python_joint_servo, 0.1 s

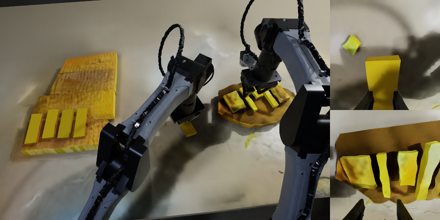R joints -8 132 124 -83 0 -16, 439 -315 98, -1 -1 -100, 13 -99 0, 47. L joints -41 150 150 -86 0 -60, 385 -82 58, 4 -4 -100, 33 -94 5, 29. Camera 23 22 707, 53 -6 -84, -12 -99 0
right.servo_j([-0.148, 2.297, 2.162, -1.447, 0.008, -0.271])
right.gripper.move(0.047)
left.servo_j([-0.714, 2.625, 2.610, -1.501, 0.003, -1.051])
left.gripper.move(0.029)

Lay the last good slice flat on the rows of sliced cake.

right.servo_j([-0.056, 2.239, 2.073, -1.391, 0.005, -0.067])
right.gripper.move(0.048)
left.servo_j([-0.640, 2.487, 2.474, -1.513, 0.008, -0.915])
left.gripper.move(0.026)
